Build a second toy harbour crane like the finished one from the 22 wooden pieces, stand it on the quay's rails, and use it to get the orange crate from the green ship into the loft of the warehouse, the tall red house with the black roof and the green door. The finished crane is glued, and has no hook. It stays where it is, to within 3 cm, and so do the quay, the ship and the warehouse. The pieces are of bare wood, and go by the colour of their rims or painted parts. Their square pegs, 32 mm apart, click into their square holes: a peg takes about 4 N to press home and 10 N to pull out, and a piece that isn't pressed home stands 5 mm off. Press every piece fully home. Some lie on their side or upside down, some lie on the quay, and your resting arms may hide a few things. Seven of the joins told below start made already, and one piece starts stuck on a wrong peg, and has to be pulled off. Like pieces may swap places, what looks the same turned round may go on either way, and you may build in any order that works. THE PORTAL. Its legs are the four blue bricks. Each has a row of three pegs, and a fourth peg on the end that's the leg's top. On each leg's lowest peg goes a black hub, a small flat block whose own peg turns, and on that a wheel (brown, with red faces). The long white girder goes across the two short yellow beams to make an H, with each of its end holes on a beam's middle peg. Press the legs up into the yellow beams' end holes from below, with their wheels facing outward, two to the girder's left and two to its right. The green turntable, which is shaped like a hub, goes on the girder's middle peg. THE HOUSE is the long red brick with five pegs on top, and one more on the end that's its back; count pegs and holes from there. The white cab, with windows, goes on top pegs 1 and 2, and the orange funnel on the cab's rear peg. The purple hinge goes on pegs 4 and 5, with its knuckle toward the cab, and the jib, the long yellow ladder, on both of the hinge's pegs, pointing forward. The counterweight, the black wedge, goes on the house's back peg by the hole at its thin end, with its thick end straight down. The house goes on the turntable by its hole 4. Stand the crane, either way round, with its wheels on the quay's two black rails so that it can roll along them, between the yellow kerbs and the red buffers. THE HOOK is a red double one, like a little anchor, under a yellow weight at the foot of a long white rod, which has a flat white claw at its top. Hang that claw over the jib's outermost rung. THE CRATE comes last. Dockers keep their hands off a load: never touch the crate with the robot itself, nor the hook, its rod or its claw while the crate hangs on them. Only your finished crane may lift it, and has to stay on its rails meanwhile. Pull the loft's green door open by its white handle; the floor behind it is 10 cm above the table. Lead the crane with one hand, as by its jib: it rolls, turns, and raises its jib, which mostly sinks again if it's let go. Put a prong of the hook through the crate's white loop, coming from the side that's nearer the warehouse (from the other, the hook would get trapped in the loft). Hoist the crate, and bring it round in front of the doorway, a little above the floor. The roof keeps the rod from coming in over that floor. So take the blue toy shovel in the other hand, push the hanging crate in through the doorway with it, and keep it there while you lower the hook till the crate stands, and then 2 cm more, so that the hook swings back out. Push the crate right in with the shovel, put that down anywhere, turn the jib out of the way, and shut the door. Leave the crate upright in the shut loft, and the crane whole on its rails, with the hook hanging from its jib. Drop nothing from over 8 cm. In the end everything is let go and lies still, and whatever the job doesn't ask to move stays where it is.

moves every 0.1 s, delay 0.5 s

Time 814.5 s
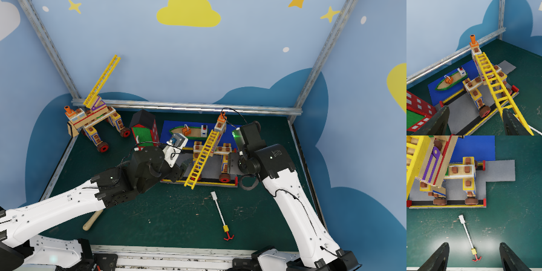C551 R539665342496588547600506496058 L492650349554538575578511439064

R505537466486492498500 L499513500496486501500
R504540463484491497500 L492520501497488501500
R505548458481490495500 L495523501499489501500
R505548458478487494500 L497522501499492502500
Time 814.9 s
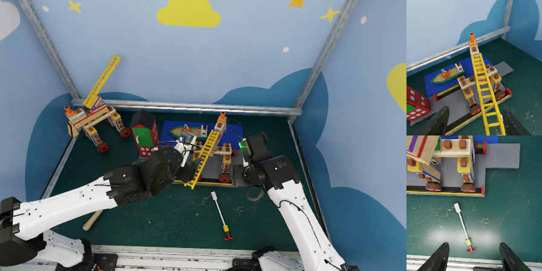C551 R542672335494591541600506502058 L499649347547542578585504447064

R504547459476485492500 L497519501499494503500
R503536465479487494500 L496510502500495502500
R503537467478486493500 L495506502501495502500
R502536468479486493500 L495506502501496502500
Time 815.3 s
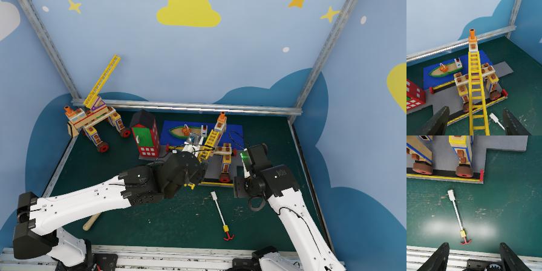C551 R543680329493594533600505506058 L502651346540545580589499455064

R503537468478486493500 L495506502501496502500
R503534471482489494500 L495506501501497502500
R503529474486492496500 L495506501501497502500
R503526475488494497500 L495506501501497502500
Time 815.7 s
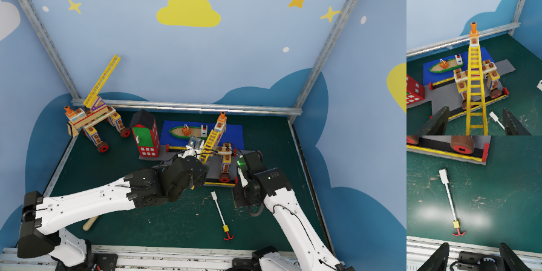C551 R544689324495598521599502515058 L503655346538547580591499458064

R503524477489495498500 L495506501501497502500
R503523477489496498500 L495505501501497502500
R503523477489496498500 L496504501501497502500
R503523477489497497500 L497502501501497502500
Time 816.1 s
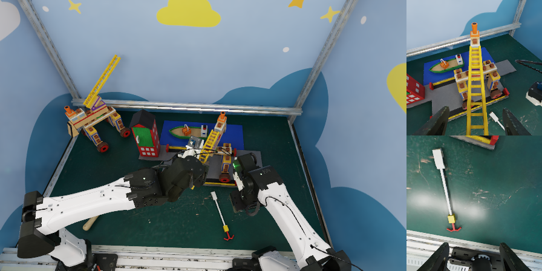C551 R544696321498599510597499524058 L502655346537546580591499458064

R503522477489497497500 L497503501501497502500
R503519476489497497500 L497503500
R504516476489497498500 L497503500
R504515475489497497500 L498503500
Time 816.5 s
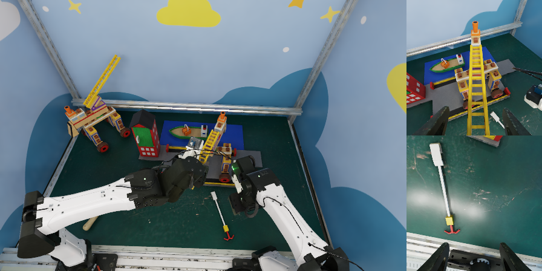C551 R544700321498600510596499526058 L502656346537547581591500459064

R504514475489498497500 L497503501
R505515474488498497500 L498503501
R505514474488498497500 L498503501
R505514474488498497500 L498503501
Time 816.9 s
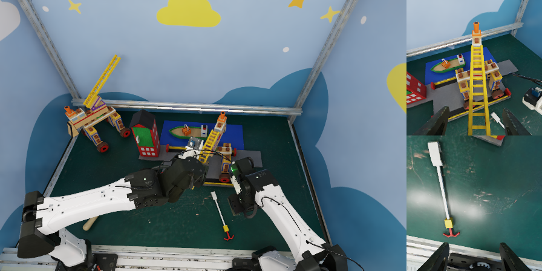C551 R544702322498600510596499527058 L502656346536546581591500459064

R505514474488498497500 L498503501
R505514474488498497500 L498503501
R505514474488498497500 L498503500
R505514474488498497500 L498502500
R505514474489498497500 L498501499
R505511477490498498500 L498501500
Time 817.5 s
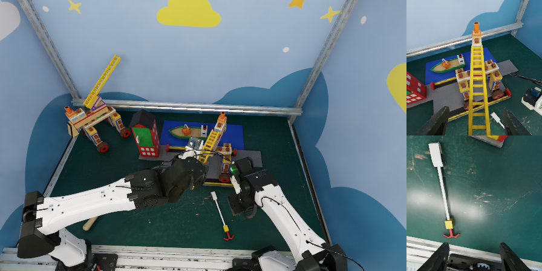C551 R543702322498600510596499527058 L502656346536546581591500460064

R504507483492499498500 L498501500
R503504487494499499500 L498501499
R503503488495499499500
R503503488495499499500 L499501499
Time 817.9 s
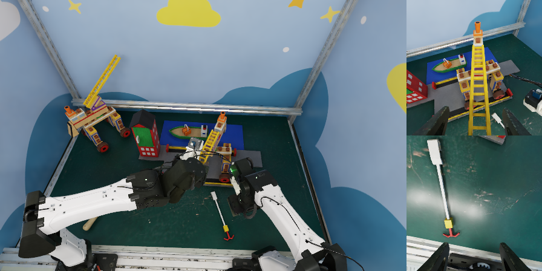C551 R543704321499600508596499528058 L502656346534546582592501461064

R503503488495499499500
R503503488495499499500 L499501499
R503503488495499499500
R503503488495499499500
R503503489495499499500
R502502493497499499500
R501501496
R501500498
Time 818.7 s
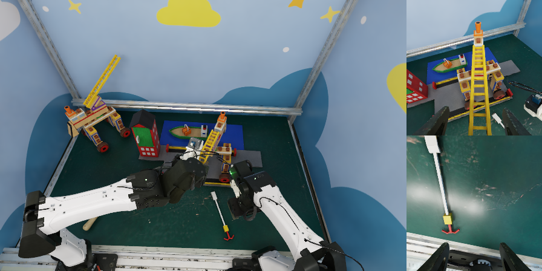C551 R544705318499600504596500528058 L502656346534546582592501461064

R500500498
hold
L500502498498500500500
L499504496496500500500
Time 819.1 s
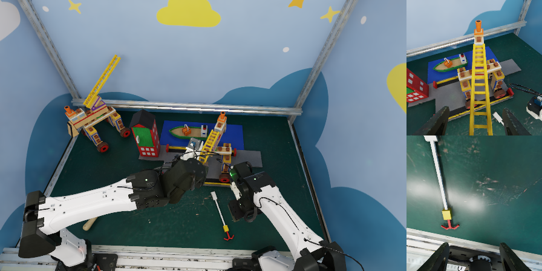C551 R544706316500600500596500529058 L501657346534546582592502461064

L499506494494500500500
L499508493493500501500
L500510492492501501500
L501512490491501501500
L500513490490502501500
L501513489490502501500
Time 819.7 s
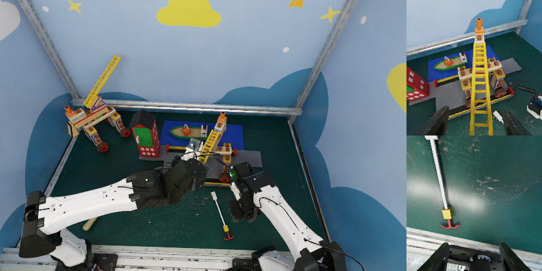C551 R544706316500600500596500529058 L501657346533548582592502462064

L500512489490502501500
L500513489490502501500
L500513489490502502500
L499514489490502502500
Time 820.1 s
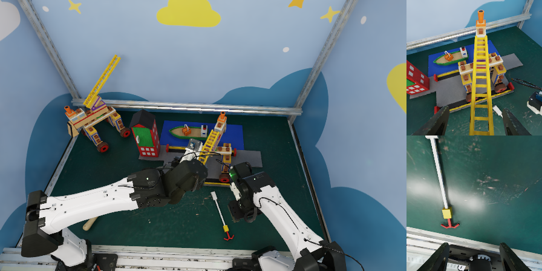C551 R544706316500600500596500530058 L500659344531553579593501463064

L499513490491502502500
L499513490491502502500
L500511491492501502500
L500510491492501502500
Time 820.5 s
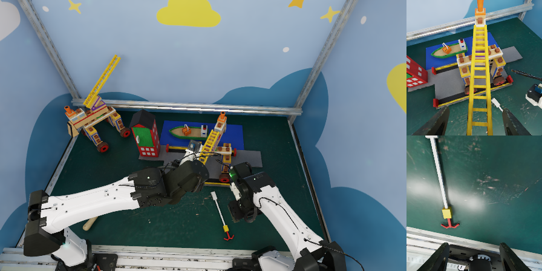C551 R544706315500600500596500530058 L500661342530559575593500463064

L499511491492502502500
L498510491493502502500
L499508493495502501500
L500506495496501501500
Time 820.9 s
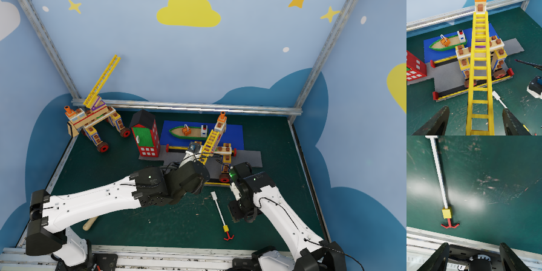C551 R544706315500600500596500530058 L499664341528564571593500463064

L501504496497501500500
L501504496497502500500
L501503496497502500500
L501503496497502500500
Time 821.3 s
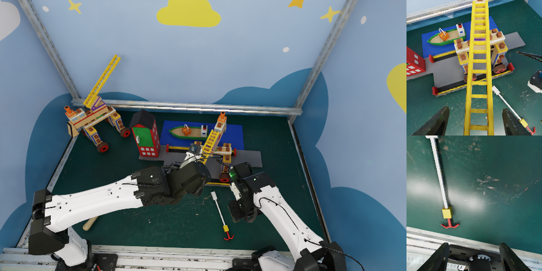C551 R544706315500600500596500530058 L499666339527568568593500464064

L501503496497502500500
L501503497497502500500
L501503497
L501503497
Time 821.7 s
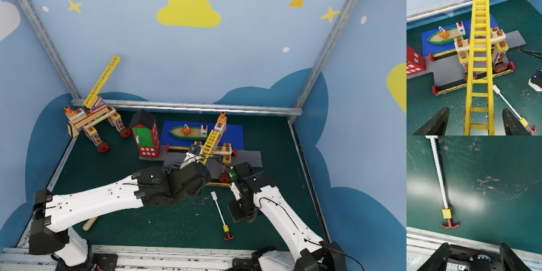C551 R544706315500600500596500530058 L499667339527569568593500464064

L500502497
L500502497
L500502498
L500501498
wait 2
L500501499499501500495
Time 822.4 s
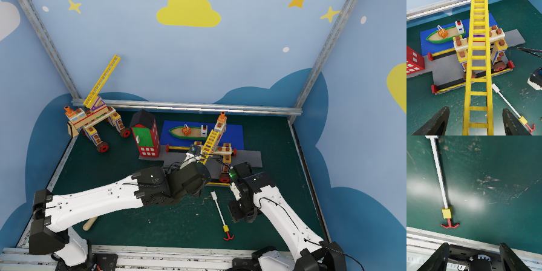C551 R544706315500600500596500530058 L499667338527569567593499463064

L500501499499501500495
L500501499499500500494
L500501499499500500494
L500501499499500500494
L500501499499500500494
L500501499499501500494
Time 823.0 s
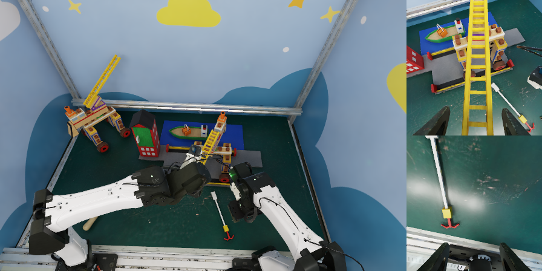C551 R544706315500600500596500530058 L499667338527570566593499463062

L500501500499501500494
L500501500500501500494
L500500500500500500494
L500500500500500500494
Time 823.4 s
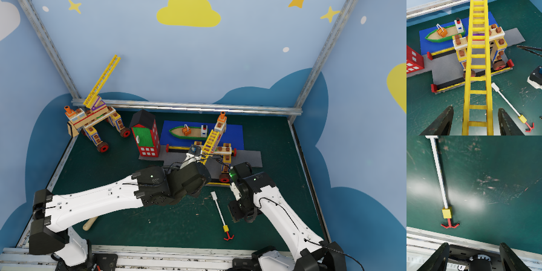C551 R544706315500600500596500530058 L499667338527570566593499463053

L500500500500500500494
L500500500500500500494
L500500500500500500494
L500500500500500500494
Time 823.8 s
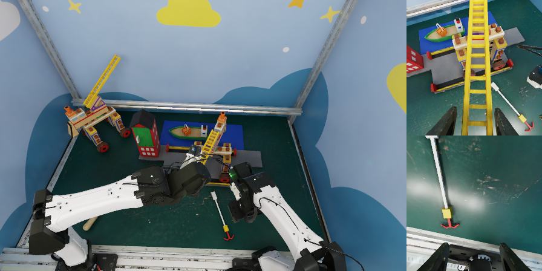C551 R544706315500600500596500530058 L499667338527570566593499463044

L500500500500500500494
L500500500500500500494
L500500500500500500495
L500500500500500500495
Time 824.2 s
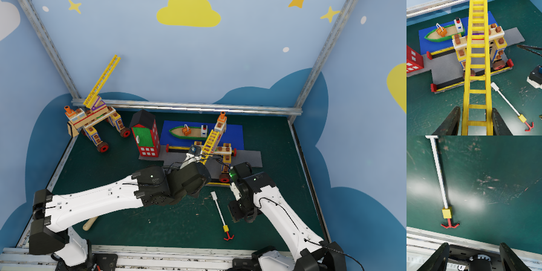C551 R544706315500600500596500530058 L499667338527570566593499463035

L500500500500500500507
hold
hold
hold
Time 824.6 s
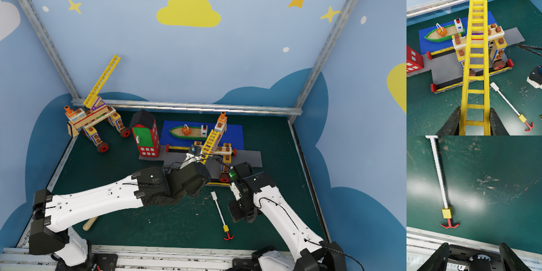C551 R544706315500600500596500530058 L499667338527570566593499463032

L499500500
L498500501500501500500
L495500502500503500500
L493500503500505500500
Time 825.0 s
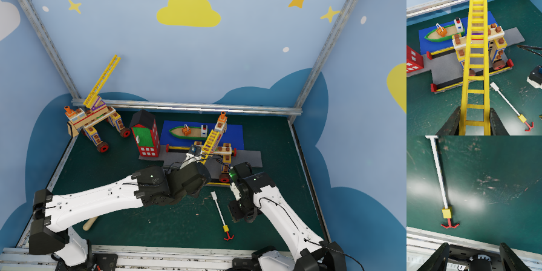C551 R544706315500600500596500530058 L499667338527570566593499463031

L488499504500509500500
L483498507499513500500
L479498510499516500500
L477498512499519501500
L477499514500520501500
L477499515501521501500
R491501495500500500495 L478500516501521501500
R481502491500500500495 L480501517501521501500
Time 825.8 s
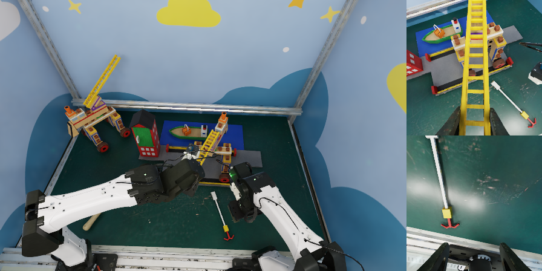C551 R544706315500600500596500530058 L496667339532571563590499456031

R474503487500500500494 L481501517502521500500
R472503487500503500494 L482502518502521500500
R475511489500505501494 L484502519503522500500
R478518492500506501500 L485502520503522500500
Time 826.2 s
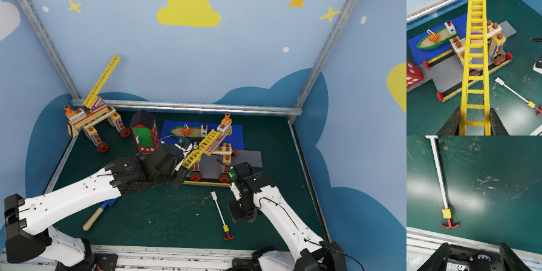C551 R544706315500600500595500530057 L489666344543572555581497441031

R486525497500507501500 L487502521503522499500
R490527502501506501500 L489502522502521499500
R493518505502505502500 L494501515502516499500
R493510507502504502500 L496502514502515499500
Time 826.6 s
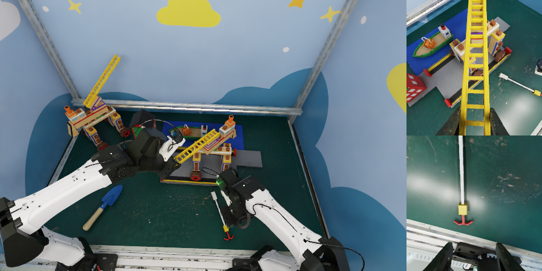C551 R536706311501600500593500536048 L483666350552573545569496427031

R493503507502503502500 L496501514502514499500
R495502505 L495501515501513499500
R496502503 L497502513501512498500
R496502503 L498502511502510498500
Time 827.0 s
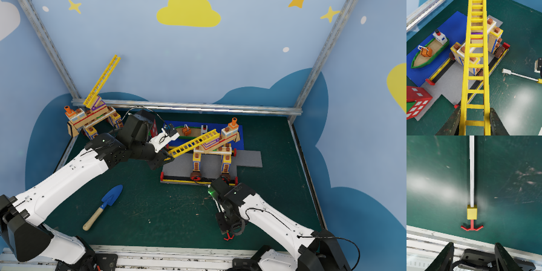C551 R533713308502600498594499533047 L478666357560572535554496416031

R497502503 L498502510502509498500
R497501502 L498502509501509498500
R497501502 L499501509501508498500
R497501502 L499501509501508498500
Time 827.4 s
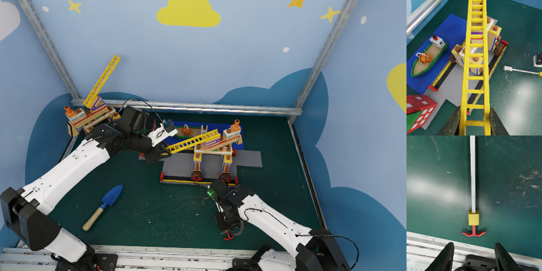C551 R532715309501600500595499531047 L476666361563572529544497410031

R497501502 L499501506500506498500
R497501502 L499501504500505498500
R497501502 L500501502500504498500
R498500502 L500501501500503498500
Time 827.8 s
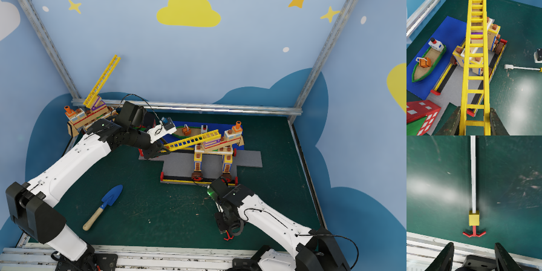C551 R532715309501600500595499531047 L475667364565572525538498407031

R498500502 L501501501500502498500
R499500502 L501501501500502498500
L501501501500502498500
L501501501500502498500
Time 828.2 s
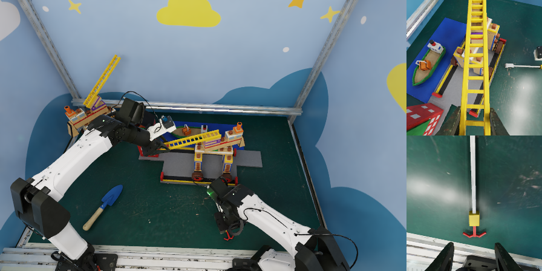C551 R532715309501600499595499531047 L475667366566572522534498406031

L501501501500502498500
L501501501500502498500
L501501501500502498500
hold
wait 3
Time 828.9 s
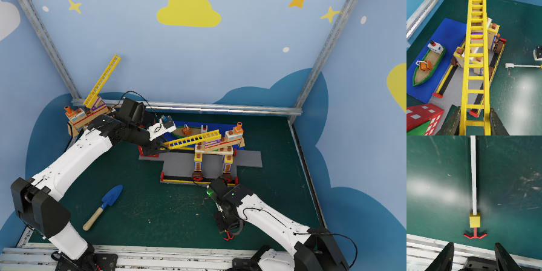C551 R531715309501600500595499530047 L475667366566572522533498406031

hold
R499508501 L502500499499501498529
R499516501 L502500499499501498529
R500523501 L500501499500500500517
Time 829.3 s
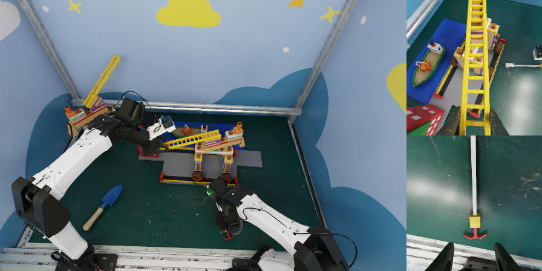C551 R531715309501600500595499530047 L475667367567571522532498405031

R501525500 L497502500
R500522501 L499498501501498499500
R498519502 L502492502502498496500
R499516502 L504487502503498493500
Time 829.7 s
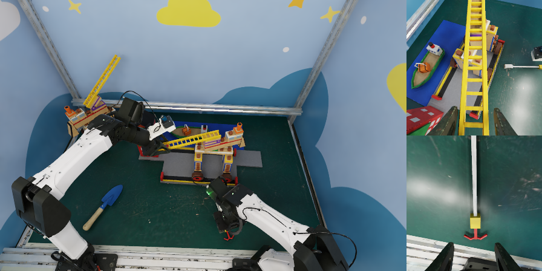C551 R531715310500600500595500530047 L475667367568570521532498405043

R499514501 L506482503504498491500
R500509501 L506478503505498489500
R500506500 L506473502505498489500
R501504499 L502475501505497491500
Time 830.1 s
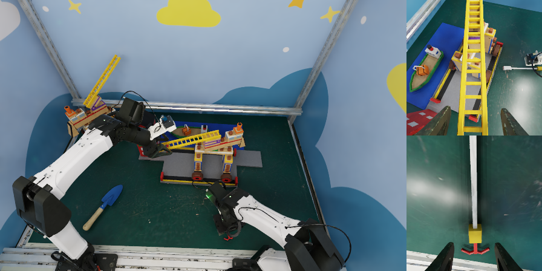C551 R531723309501600499595499530047 L476667367570568520530497405060

R502503498 L501472500506497492500
R503503497 L501474499506497492500
R503503497 L501474500505497492500
R503503497 L499477499505497494500
